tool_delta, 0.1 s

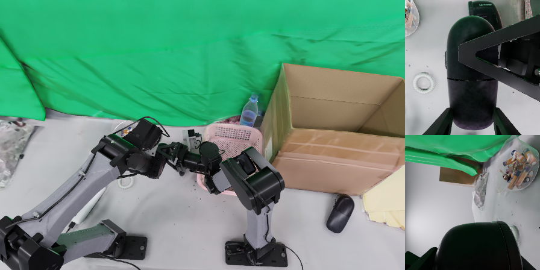R -123 739 405, -96 4 29, 8 99 12, 77. L -143 703 335, 13 95 30, 97 -5 -25, 47. Camera 877, 2 84 55, 100 -2 0

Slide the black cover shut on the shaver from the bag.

R502502500499502500459 L496500502500497500498
